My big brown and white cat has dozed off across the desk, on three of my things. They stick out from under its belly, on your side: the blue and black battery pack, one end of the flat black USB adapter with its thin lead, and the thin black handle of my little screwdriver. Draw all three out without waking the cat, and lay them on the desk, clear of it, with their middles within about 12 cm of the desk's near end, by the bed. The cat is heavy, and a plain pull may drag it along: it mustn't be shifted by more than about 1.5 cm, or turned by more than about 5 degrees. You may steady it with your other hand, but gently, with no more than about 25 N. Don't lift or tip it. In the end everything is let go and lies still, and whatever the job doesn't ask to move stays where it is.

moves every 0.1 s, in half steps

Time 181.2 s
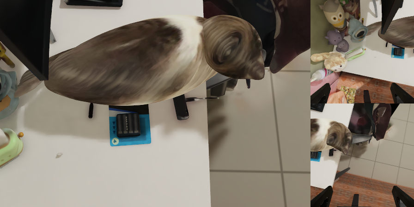C567 R568608307491587548598499520095 L434610283490588547598500520095

R473514502497500501460 L520522505506502501473
R447528502494500499460 L539544510512502503473
R424538505494502499460 L556558511518502502485
R446526507497506498460 L538528514521498504500
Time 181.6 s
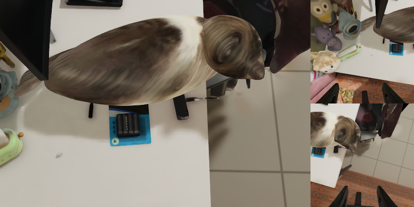C567 R559613306489589544597499526037 L441619282493588547599500515068

R452524513498512499460 L530520523526496504500
R450526516498514499472 L533528530528496503500
R432536515496510500489 L546548528527496502500
R447530514497510501500 L535530524524496503500
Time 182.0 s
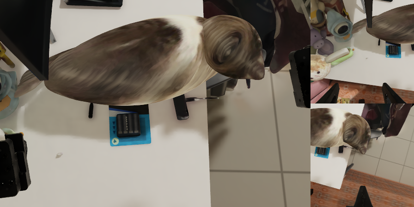C567 R549618307490591540597499525000 L449628283493584554599500512068

R450528516498512499500 L530522528527494502500
R446530516498512499500 L532524532529494502500
R428536514497510498500 L544542527529494502500
R445532513497510498500 L534526525525494501500
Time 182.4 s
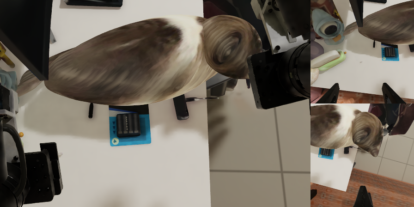C567 R539623307491592537597499525000 L457637285494579561600501510068

R447530514498512499500 L532522529528492501500
R445530513498512499500 L534522533532492501500
R429536512496508500500 L546538528532494501500
R443530512497508498500 L532522524526494500500
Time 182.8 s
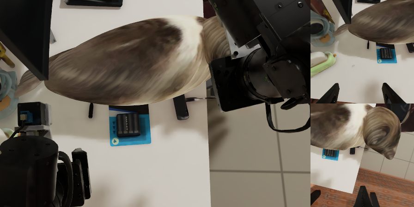C567 R529629308493594533597499524000 L464646286494574567600502508068

R444526515498510499500 L529516530529492499500
R438518516502510501500 L533518534532492498500
R424520517501508503500 L547538531531494500500
R439516514502506501500 L535524527526492500500
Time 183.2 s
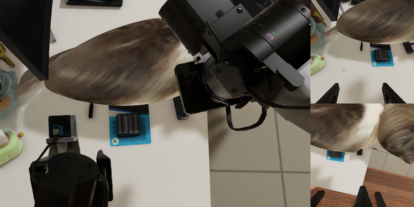C567 R519635308495595529597498523000 L471654288494568573600503506068

R441520515502508501500 L533520530530492497500
R437520515500508500500 L538520533533492497500
R422526515499508502500 L547536531533494497500
R438522513500506500500 L537522528528494496500
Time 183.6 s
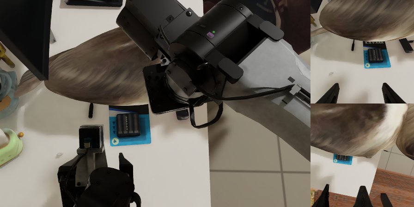C567 R509640309495596527598499522000 L478664290494563578600505504068

R445530509500506500500 L534516533532492494500
R445532509502506501500 L539512540536492492500
R435538509503506502500 L543530536534494495500
R443534509504504500500 L536518529530494493500
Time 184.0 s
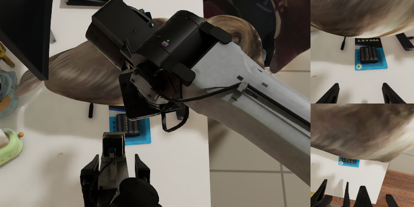C567 R501647309496597524598499521000 L484674292493557582600507504068

R453532508504504500500 L522502537530494490500
R462524512506506501500 L511492542526492488500
R465520511508506502500 L506500539520494491500
R468520511506504501500 L503506530513494494500
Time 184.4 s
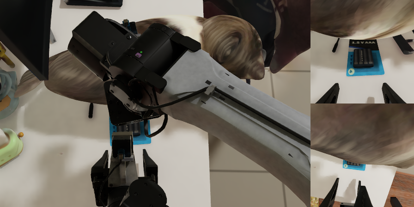C567 R495652309496597525598499521000 L487677296494551586600503505068

R473518509506504501500 L499502528512496496500
R479518508506504499500 L501500524510496495500
R481516507506504499500 L501500524509496496500
R482518506 L502500523508498498500
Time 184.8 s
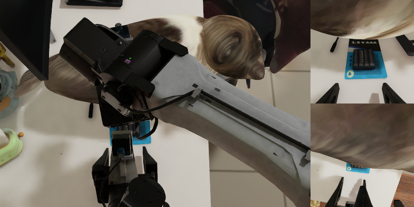C567 R492655309495597526598500520000 L487680298493549587600502506068

R485518505 L502500523507498497500
R485518505 L504500524507498497500
R490514505 L506496520507500497500
R493510503 L507494516507500497500
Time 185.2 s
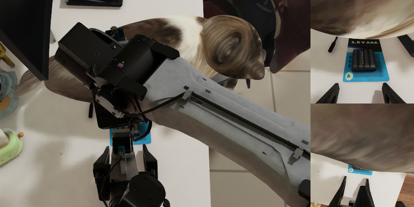C567 R490657309495596526598500520000 L487682299493549587600502507068

R497506505 L503490514506500499500
R498504503 L503490511
R498504503 L503494511
R498506503 L503494511
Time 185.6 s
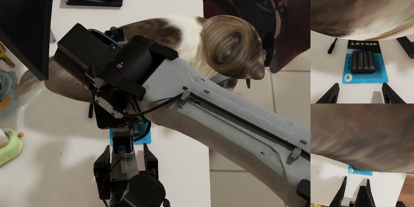C567 R490657309495596526598500519000 L487681300493548588600502507068

R498504503 L502494508
R498502503 L500496504
R498498503
R498494503
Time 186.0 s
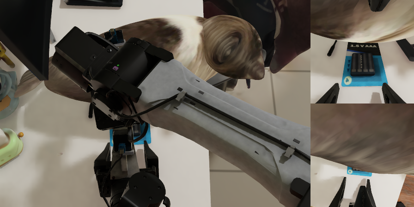C567 R490658310497596527598498519000 L488681301493547588600501507068

R499494502
hold
hold
hold
R498510511496504500500 L502506515500502500500
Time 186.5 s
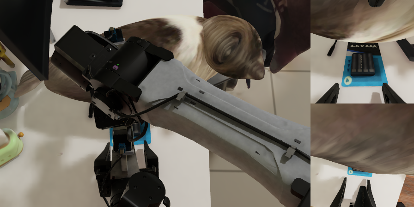C567 R490657310496596528598498519000 L487680301493547588600502507068

R496518521496506500500 L503510525500504500500
R498520522494506499500 L503512525
R504524517495506497500 L505512522
R508520517 L508508521
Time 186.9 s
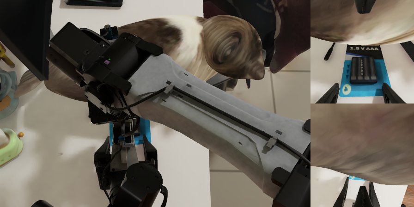C567 R488660313497596527598498517000 L487682305493547588600502507068

R508516517499504502500 L507508523
R507514516 L504508517
R505510519503504502500 L504510509
R506512520 L504512505
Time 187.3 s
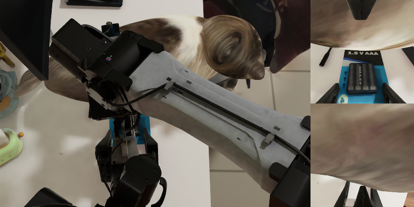C567 R487660315496596528599499516000 L487683308494546589600501507068

R508512521504504500500 L504514505
R509512524506504501500 L501516506
R509510524506504501500 L500516500
R509510524506504501500 L499516497494504501500
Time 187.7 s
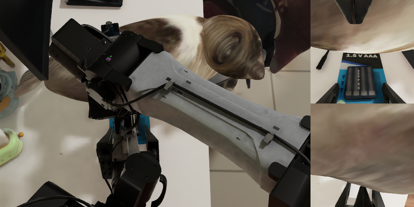C567 R487661315496596529599499516000 L488683310494545589600500507068

R510510522506504499500 L499514494494504501500
R510510522506504499500 L499514494494502501500
R510510522506504499500 L499514494494502501500
R510510522506504499500 L499514494493502503500
R510510522506504499500 L499514494493502503500
